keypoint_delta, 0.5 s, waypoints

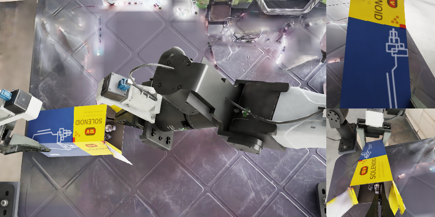R -74 580 135, -81 59 5, 15 12 98, 6. L -221 655 122, 85 47 -24, -13 -25 -96, 56. Camera 710, -1 97 25, 100 1 0

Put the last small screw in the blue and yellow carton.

R476519497503503494500503482 L500500500501501504499499496
